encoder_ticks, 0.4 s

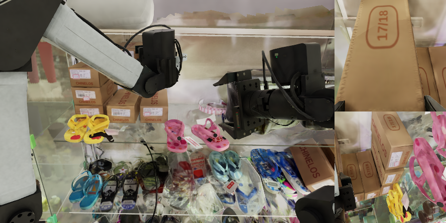R joints 27 34 27 -12 -6 88, 243 -127 143, 79 51 -33, -28 -17 -94, 97. L joints -45 98 61 41 -70 93, 412 90 215, 90 44 2, 3 -1 -100, 57. Camera -245 8 336, 92 0 -40, 1 -100 2
2356,2439,2358,1913,1985,3055,97,1542,3167,2746,2518,1249,3103,57

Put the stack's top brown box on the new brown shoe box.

2356,2439,2358,1913,1985,3055,98,1561,3259,2666,2545,1244,3024,46
